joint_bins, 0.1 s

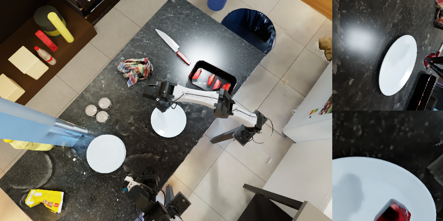R joints 32 143 137 -84 0 31, 409 -52 82, 1 0 -100, 2 -100 0, 18. L joints -1 45 33 -36 29 -63, 233 225 163, 58 -50 -65, 51 -40 76, 19. Camera 213 137 1143, 16 -16 -97, -71 -71 0

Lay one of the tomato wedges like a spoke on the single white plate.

129 133 130 129 128 126 36 128 128 128 128 128 128 53
